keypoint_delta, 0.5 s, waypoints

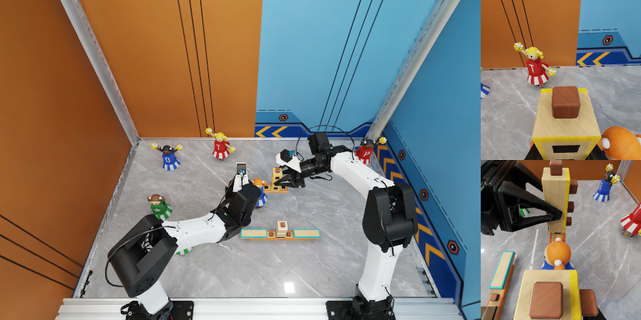R 132 716 517, -86 50 1, 1 0 100, 43. L 1 708 507, -1 28 96, 100 3 0, 31. Camera 883, 0 77 64, 100 0 0

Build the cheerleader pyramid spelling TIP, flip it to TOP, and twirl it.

R500498500499498542498498456 L499502500474498501536501502
